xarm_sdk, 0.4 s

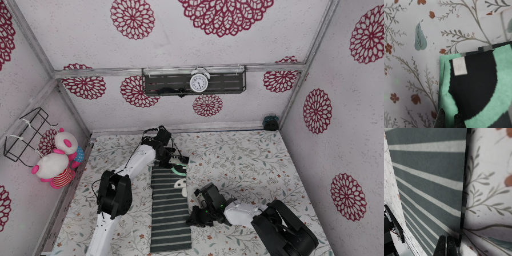R 222 -22 20, -2 72 -69, 5 -69 -72, 3. L 515 44 25, 23 -37 -90, -91 25 -33, 11. Camera -61 -44 887, 69 -1 -72, -3 -100 -2
right.set_servo_cartesian([222.2, -22.1, 20.4, -134.0, -1.3, 3.1])
right.set_gripper_position(31)
left.set_servo_cartesian([515.2, 43.8, 25.1, -159.7, -16.2, -111.3])
left.set_gripper_position(105)

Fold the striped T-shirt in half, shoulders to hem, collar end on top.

right.set_servo_cartesian([222.3, -21.7, 17.3, -134.0, -1.2, 3.2])
right.set_gripper_position(22)
left.set_servo_cartesian([501.8, 40.3, 105.8, -151.8, -9.5, -111.7])
left.set_gripper_position(0)
